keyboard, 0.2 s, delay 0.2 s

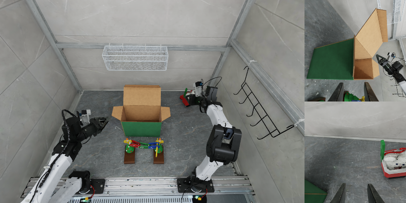R 259 667 611, -45 50 74, 89 31 33, 31. L -243 643 404, 59 29 75, 43 -90 0, 32. Camera 876, 2 76 65, 100 -2 0

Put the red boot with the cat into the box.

R> d6 f1 w11 i1 l2 L> x1
